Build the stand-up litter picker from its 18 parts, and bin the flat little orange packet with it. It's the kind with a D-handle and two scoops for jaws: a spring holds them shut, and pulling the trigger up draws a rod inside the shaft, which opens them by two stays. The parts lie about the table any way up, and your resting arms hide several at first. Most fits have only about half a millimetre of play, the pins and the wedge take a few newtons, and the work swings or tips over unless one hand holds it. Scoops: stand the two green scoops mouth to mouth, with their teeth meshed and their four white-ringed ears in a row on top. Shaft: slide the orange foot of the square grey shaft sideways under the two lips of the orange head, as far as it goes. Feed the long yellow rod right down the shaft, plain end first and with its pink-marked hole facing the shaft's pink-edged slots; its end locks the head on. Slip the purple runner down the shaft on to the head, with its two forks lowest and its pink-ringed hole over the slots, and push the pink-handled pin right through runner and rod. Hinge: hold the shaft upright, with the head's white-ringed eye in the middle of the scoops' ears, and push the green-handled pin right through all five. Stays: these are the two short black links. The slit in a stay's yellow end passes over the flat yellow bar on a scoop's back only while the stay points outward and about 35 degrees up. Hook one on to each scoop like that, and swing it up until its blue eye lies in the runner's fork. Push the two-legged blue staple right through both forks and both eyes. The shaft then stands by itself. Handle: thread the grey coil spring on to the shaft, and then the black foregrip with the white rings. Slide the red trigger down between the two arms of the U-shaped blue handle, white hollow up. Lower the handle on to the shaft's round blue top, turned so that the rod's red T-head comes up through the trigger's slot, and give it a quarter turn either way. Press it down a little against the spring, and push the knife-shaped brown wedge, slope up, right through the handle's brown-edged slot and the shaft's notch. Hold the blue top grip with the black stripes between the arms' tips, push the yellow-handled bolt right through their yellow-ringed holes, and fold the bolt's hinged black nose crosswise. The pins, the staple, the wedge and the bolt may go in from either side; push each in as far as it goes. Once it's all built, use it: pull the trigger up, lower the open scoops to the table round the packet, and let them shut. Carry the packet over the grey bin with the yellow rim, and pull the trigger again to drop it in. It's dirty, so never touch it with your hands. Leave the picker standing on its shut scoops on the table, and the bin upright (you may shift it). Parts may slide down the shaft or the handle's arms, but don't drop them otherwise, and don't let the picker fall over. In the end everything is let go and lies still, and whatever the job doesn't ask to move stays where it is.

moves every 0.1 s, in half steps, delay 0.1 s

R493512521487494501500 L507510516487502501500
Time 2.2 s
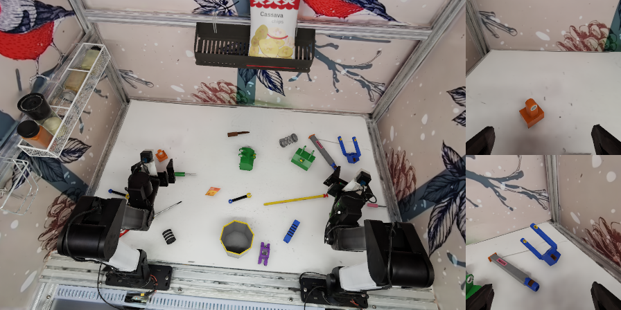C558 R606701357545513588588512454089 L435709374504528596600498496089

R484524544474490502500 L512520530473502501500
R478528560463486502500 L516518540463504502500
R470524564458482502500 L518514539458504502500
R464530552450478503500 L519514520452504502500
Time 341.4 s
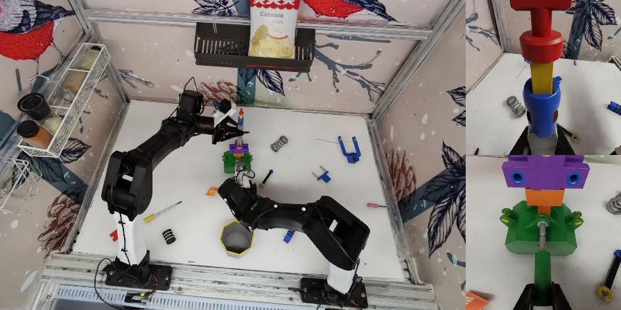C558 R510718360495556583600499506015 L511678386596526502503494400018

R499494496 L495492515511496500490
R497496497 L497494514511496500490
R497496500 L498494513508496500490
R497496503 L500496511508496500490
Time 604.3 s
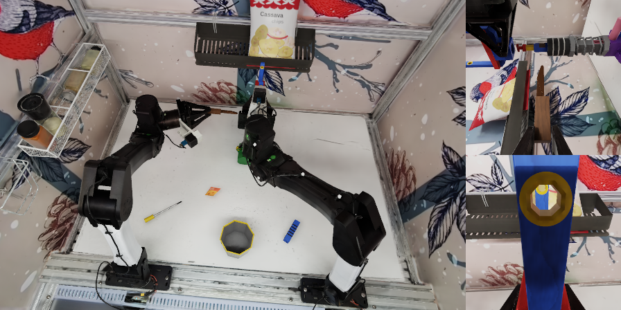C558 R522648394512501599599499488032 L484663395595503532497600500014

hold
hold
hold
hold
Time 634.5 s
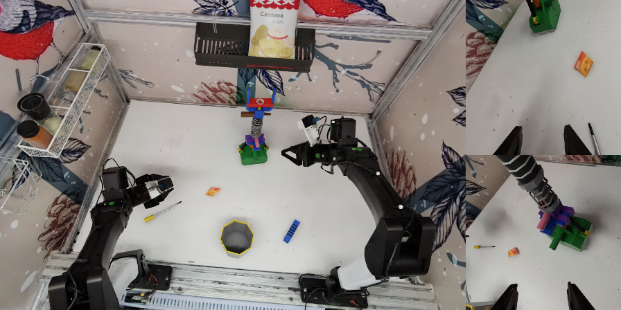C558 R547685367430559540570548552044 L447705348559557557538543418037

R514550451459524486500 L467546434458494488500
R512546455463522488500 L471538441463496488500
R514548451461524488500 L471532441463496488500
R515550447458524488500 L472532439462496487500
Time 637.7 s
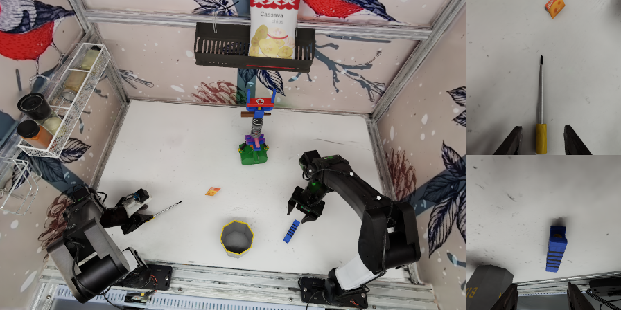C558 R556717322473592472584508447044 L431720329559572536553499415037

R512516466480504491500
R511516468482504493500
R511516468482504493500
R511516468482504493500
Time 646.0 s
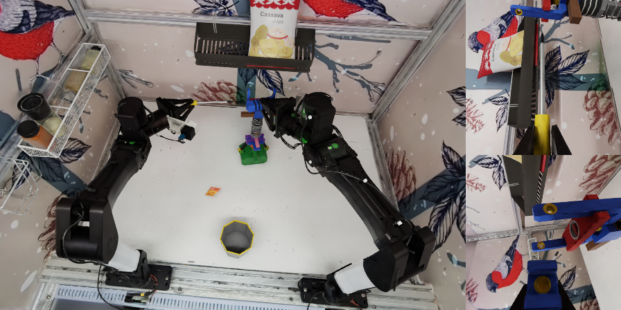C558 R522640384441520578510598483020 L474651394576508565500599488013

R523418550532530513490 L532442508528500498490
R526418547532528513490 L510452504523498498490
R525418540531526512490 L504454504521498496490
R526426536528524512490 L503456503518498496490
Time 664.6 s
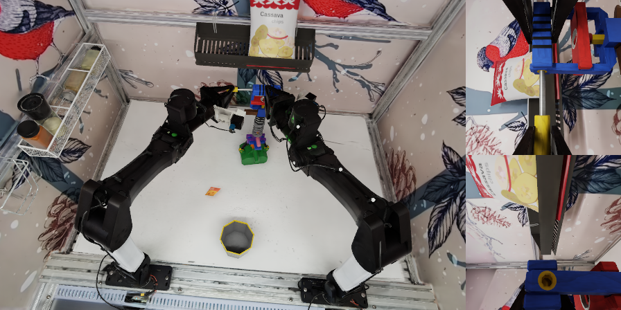C558 R527643398460501592500600499020 L501642397567503574499600497013

R482502487504488499490 L489504477501494499490
R482502487504488499490 L491504479501494499490
R482502487504488499490 L491504479501494499490
R482502487504488499490 L491504479
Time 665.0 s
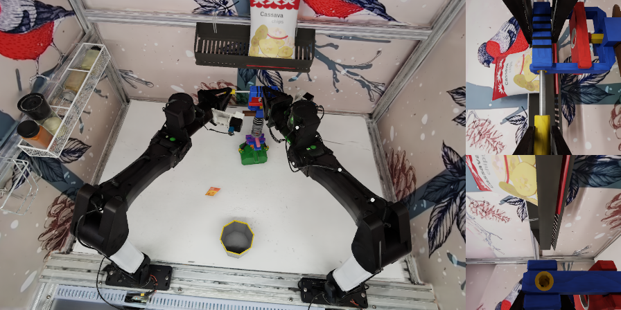C558 R525644397457501590501600499020 L500642396565502576500600498013

R482502487504488499490 L491504479501496499490
R486502488503490497490 L493504481
R487502490503492497490 L496504484
R490502490503492497490 L497502486
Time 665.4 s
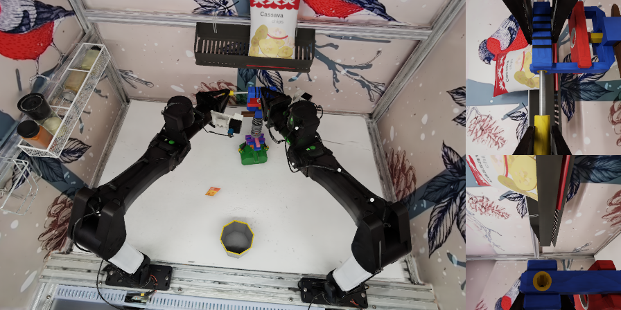C558 R524644396455501589501600500020 L499642395563502578500600498013

R492502491503494497490 L497502486
R492502491504494499490 L500502489
R499500496 L500500492
R507498499 L499500496
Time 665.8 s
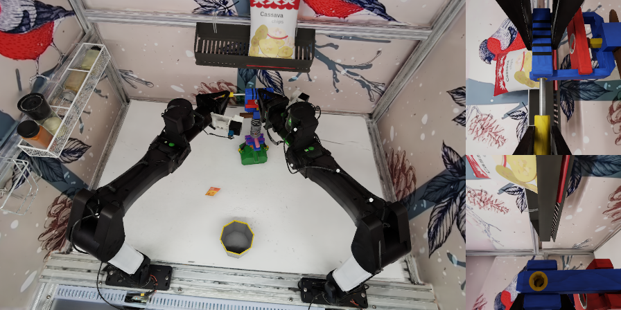C558 R522644395452500588501600501020 L499643393563501578500600498013

R508498500
R507498502
R507500502
R507498502
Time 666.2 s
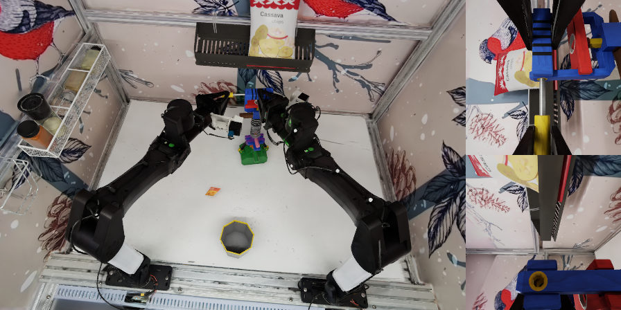C558 R522644395452499588501600502020 L498643393562501578500600498013

R507498502
R506498500
R506498500
R504500499
R507498499 L503498500
R508498500 L507498499
R510498499 L511498500
R513496499 L513498502
R511496500 L516496502
R510498499 L520496503
R508496500 L523496503
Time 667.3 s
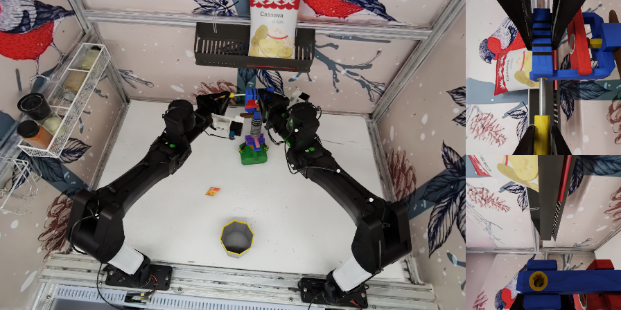C558 R522644395451499587501600502020 L499643393562501579500600498013

R507498499 L528496503
R506498500 L530496505
R504498499 L534498506
R504500501 L535498505
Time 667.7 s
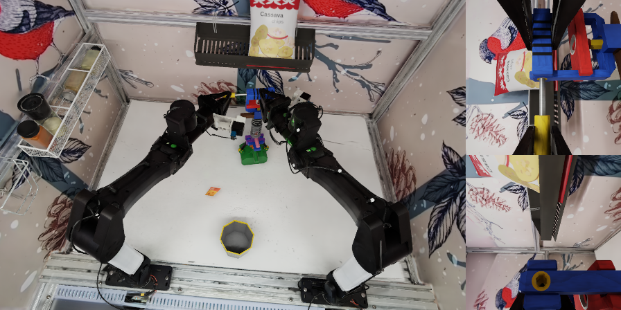C558 R523644395451499587501600502020 L500642393561501579500600498013

L537498506
L535498505
L535498505
L530498505
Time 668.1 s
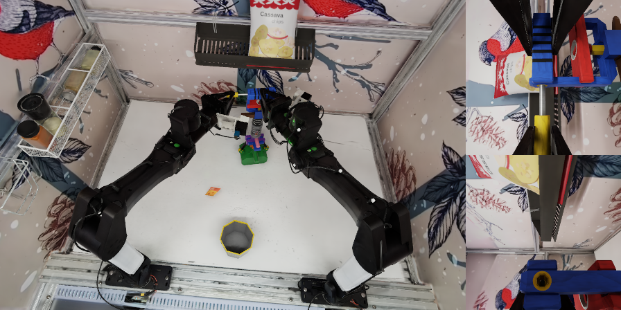C558 R524644395451499587502600502020 L503642393561501579500600498013

L527498505
L524498505
L523498503
L521498505
L521498505
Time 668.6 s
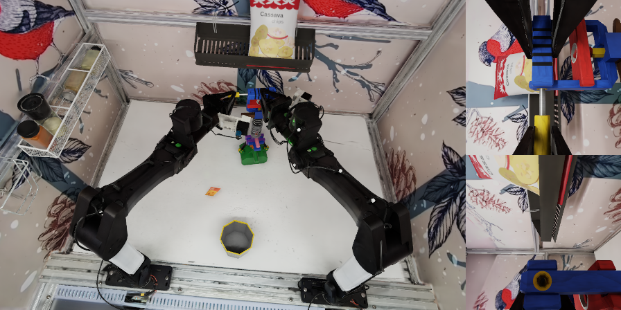C558 R524644395451499587502600502020 L504642393562501579500600498013

L517498503
L510498502
R496500499 L506498500
R496500499
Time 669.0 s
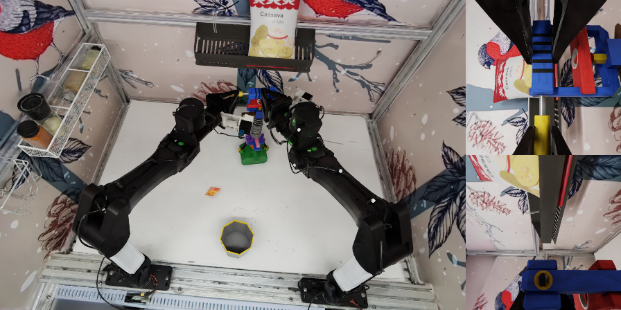C558 R524644395452499588502600502020 L506642394562501578500600498013

R496500499
R496500499
hold
R496500499 L504498499
R496500499 L507500499
R496500499 L507500499
R494500497499498499490 L510500499
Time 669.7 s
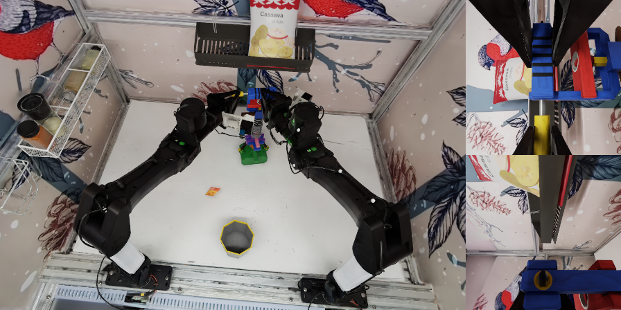C558 R524644395453499588502600502020 L506642394563501578500600498013

R494500497 L510500499
R494500497 L513500499
R492500497500496500490 L513498499
R492500497 L513498499
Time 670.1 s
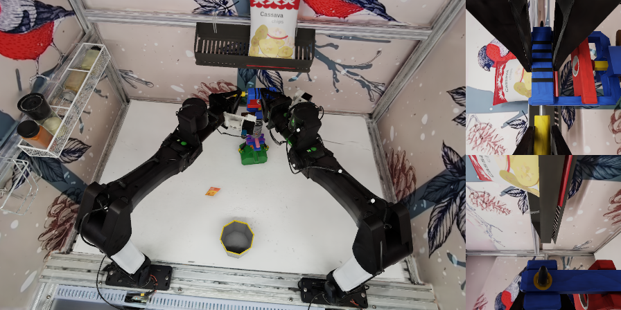C558 R524644395453499588502600502020 L508642394563501578500600498013

R492500497 L513500499
R490500496 L511500497
R490500496 L511500497
R490500496 L511500497
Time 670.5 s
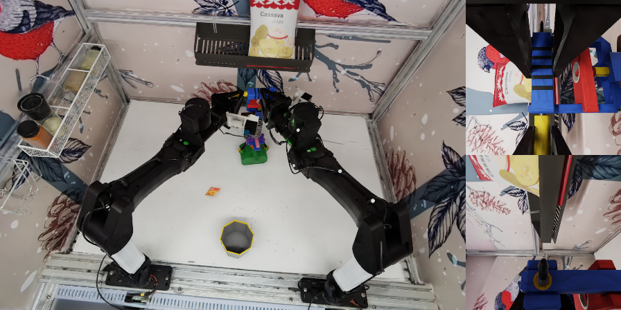C558 R524644395452499588502600502020 L509642394562501578500600498013

R492500497 L510500499
R492500497 L510500499
R492500497 L509500497
R492500497 L509500497
R492500497 L509500497
R492500497 L509500497
R492500497 L509500497
R492500497 L509500497
R492500497 L507500499
R492500497 L506500497
R492500497 L506500497
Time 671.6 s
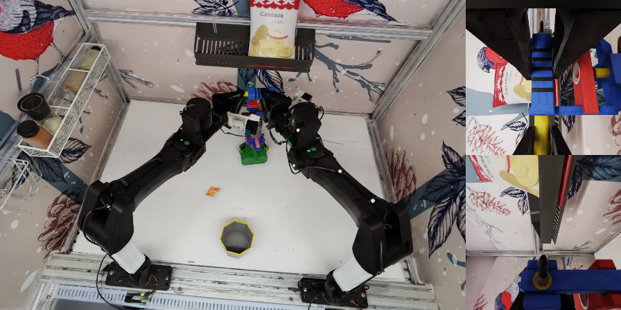C558 R524644395453499588501600502020 L510642394562502578500600498013

R492500497 L506500497
R492500497 L506500497
R492500497 L506500497
R490500496 L506500497
R492500497 L506500497
R492500497 L506500497
R497500500 L500498500
R504500501500500500490 L496498504501500499490
R503498503500500500520 L497498503
R501500501500500500520 L497498503
R501498501500500500518
R521494510501506501500 L486498508
R534492518501512501500 L480500511
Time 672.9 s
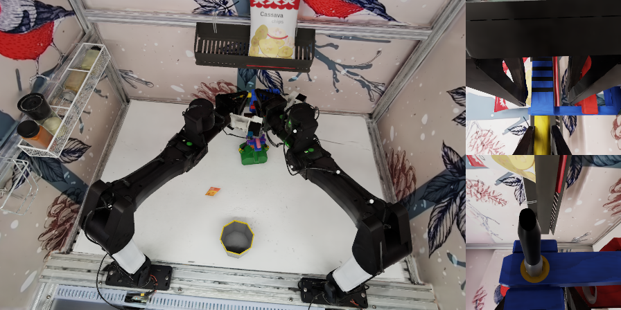C558 R520645393448501585502600500039 L512642393564501577499600499013

R534492518501512501500 L481500510
R538492499501510501500 L487500507
R541490482504510501500 L489500505
R549490456504508501500 L490500504
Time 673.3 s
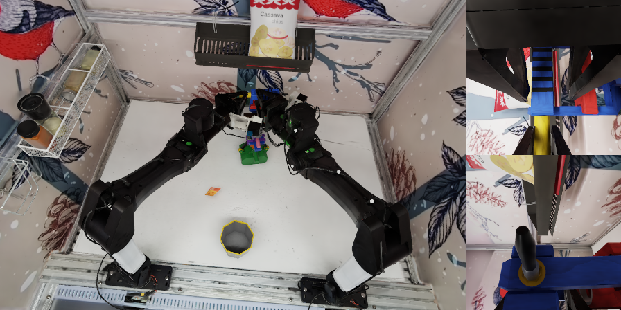C558 R522645393449502586502600500039 L511642393564501577499600499013

R554490435504506501500 L491500503
R559482426504506501461 L496500501
R565482426506504503461 L496500501
R564490428504502501484
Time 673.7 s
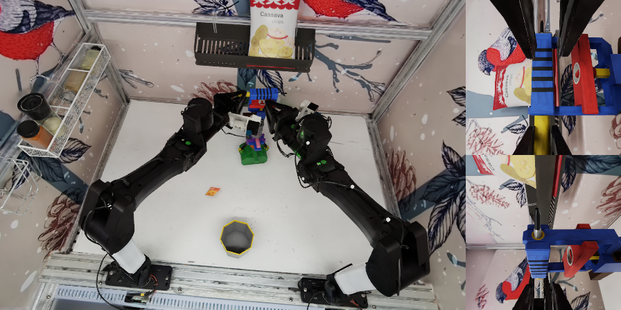C558 R529643382450500587502600501000 L511642394563501577500600498013

R560496476501494501500
R555494525499484501500
R546494553497480500500
R530494557496478501500
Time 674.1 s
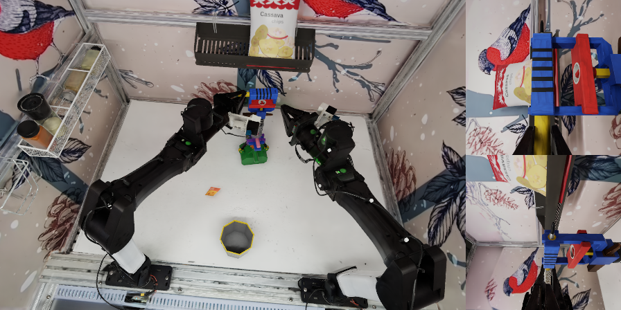C558 R541640382448499585502600503000 L511642394563501577501600498013

R513492543497478503500
R505492534499480504500
R505496526499484504500
R500498523499490504500
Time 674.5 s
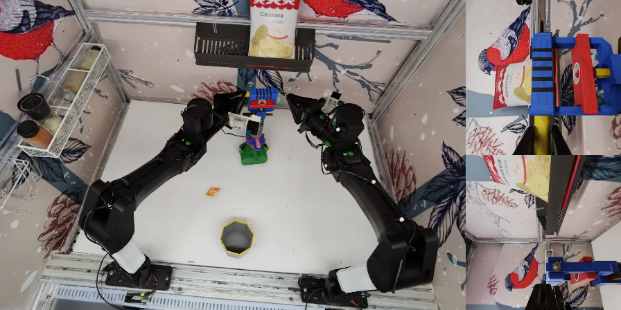C558 R542639389439499579501600502000 L511642394563501577501600498013

R495500521
R490498521
R494500523
R493500521
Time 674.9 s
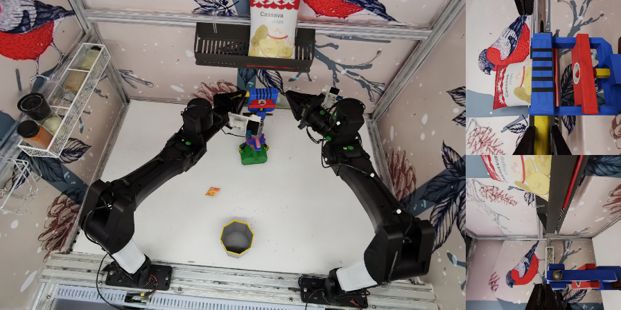C558 R542639391437499578501600502000 L511642394563501577501600498013

R490500521
R488500520
R494500517
R498502513
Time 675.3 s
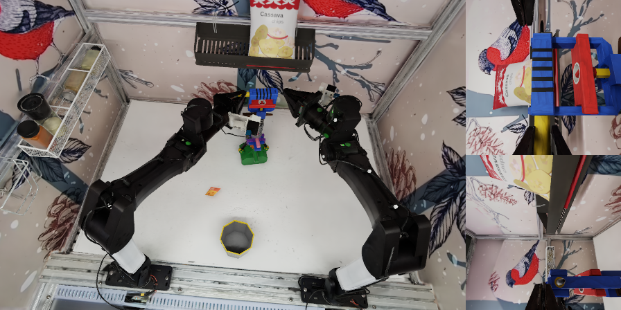C558 R539639393436499577501600502000 L511642394563501577501600498013

R503502511497506503500
R503502511497506503500
R503502511497506503500
R503502511499506501500
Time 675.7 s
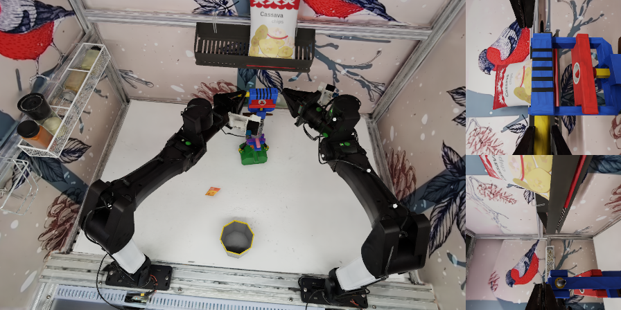C558 R539639393436499577501600502000 L511642394563501577501600498013

R504504510
R504504507
R504502504
hold
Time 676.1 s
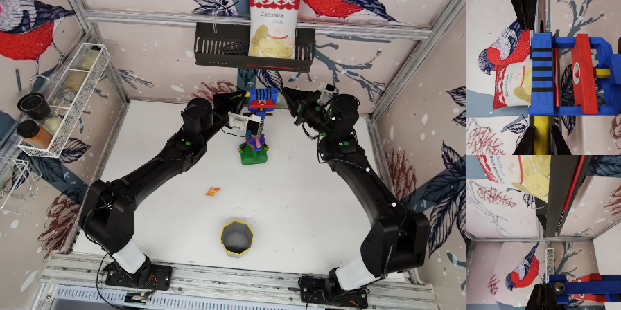C558 R540639394438499578500600501000 L511642394563501577501600498013

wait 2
R504504501
R508508500503502500500
R510512502
R511516503
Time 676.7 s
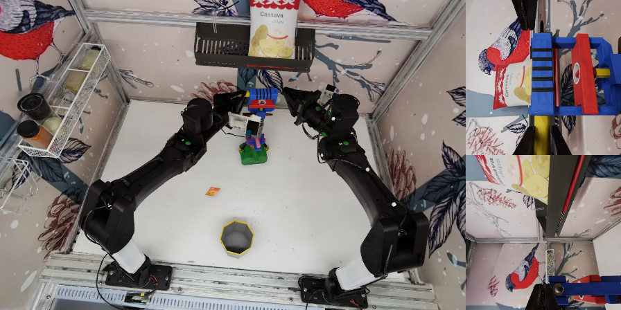C558 R540639394438499579500600502000 L511642394563501577501600498013

R510524504
R507530507
R505532509
R507532507
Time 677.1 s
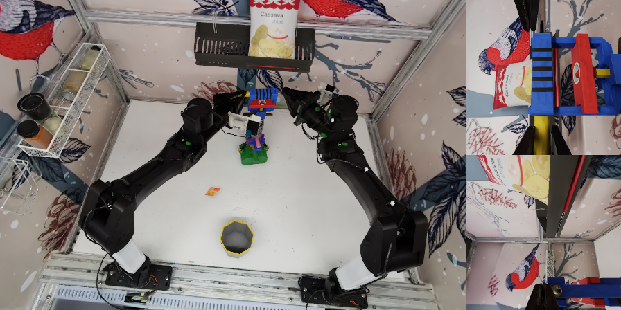C558 R540641395438498579500600503000 L511642394563501577501600498013

R507526504
R506520500
R506518500
R506520500
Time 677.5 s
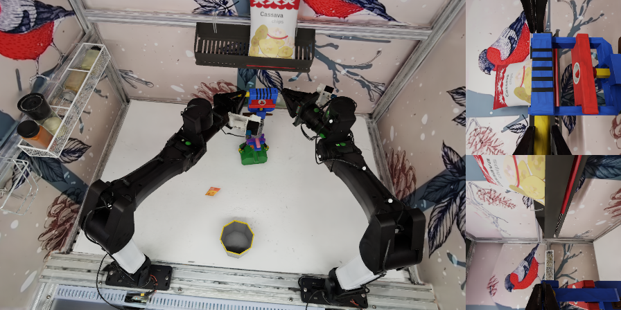C558 R540642395438497579500600503000 L511642394563501578501600499013

R507518502
R507518502
R506518500
R506518500
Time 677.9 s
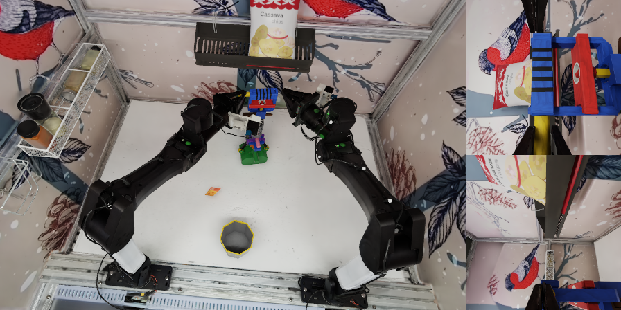C558 R540642395439496579500600505000 L511642394563501578500600499013

R503518500
R503516500493500498500
R501516501493500498500
R500514500493500498500
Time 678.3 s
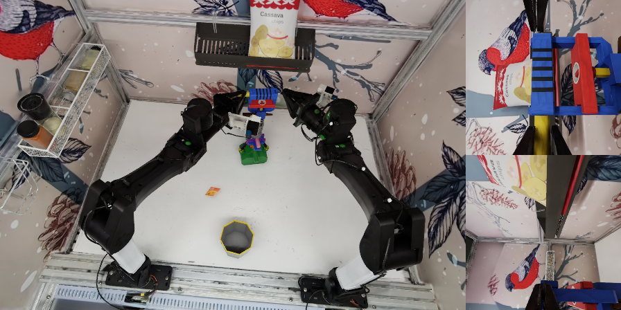C558 R540642395439496579500600505000 L511643394563501578500600499013

R500514500493500498500
R500514500493500498500
R500514500493500498500
R500512500
R500510500
R500510500
R500508500
R500506500
